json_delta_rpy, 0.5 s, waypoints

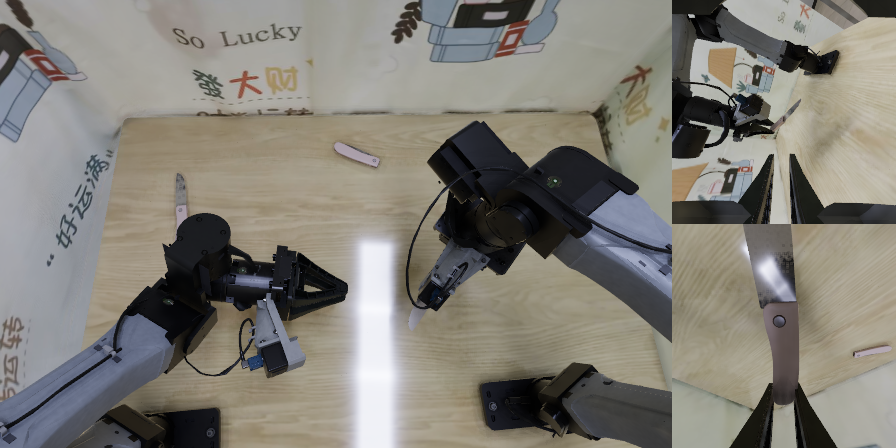R 240 -178 147, 11 -3 -99, 67 74 5, 21. L 180 9 168, -17 -97 -17, -30 21 -93, 18. Camera 108 17 705, 30 -3 -95, -9 -100 0

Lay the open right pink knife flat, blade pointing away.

{"right": {"position": {"x": 15.1, "y": -61.3, "z": -35.1}, "rotation": {"roll": 3.0, "pitch": 2.5, "yaw": -51.2}, "grip": 0.06}, "left": {"position": {"x": 16.7, "y": 48.8, "z": 19.9}, "rotation": {"roll": 8.3, "pitch": 12.9, "yaw": 18.9}, "grip": 0.20}}
